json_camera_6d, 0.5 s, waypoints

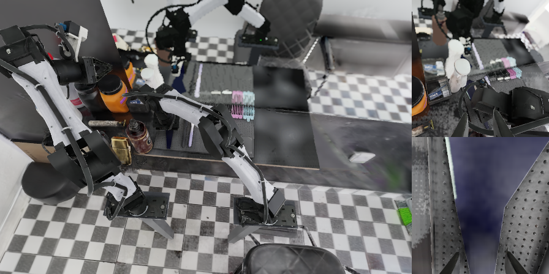R -153 -36 941, -1 35 94, 100 1 0, 41. L -292 -201 649, 53 -33 78, 85 19 -50, 23. Camera 831, 2 -49 -87
{"right": {"position": [-0.153, -0.036, 0.941], "rotation": [0.012, -0.935, 0.353, 1.000, 0.014, 0.005], "gripper": 0.041}, "left": {"position": [-0.292, -0.201, 0.649], "rotation": [-0.020, -0.925, -0.380, 0.848, 0.186, -0.497], "gripper": 0.023}}

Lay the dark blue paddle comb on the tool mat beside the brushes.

{"right": {"position": [-0.115, -0.079, 0.862], "rotation": [0.010, -0.938, 0.345, 1.000, 0.015, 0.011], "gripper": 0.040}, "left": {"position": [-0.292, -0.201, 0.649], "rotation": [-0.020, -0.925, -0.380, 0.847, 0.186, -0.497], "gripper": 0.024}}
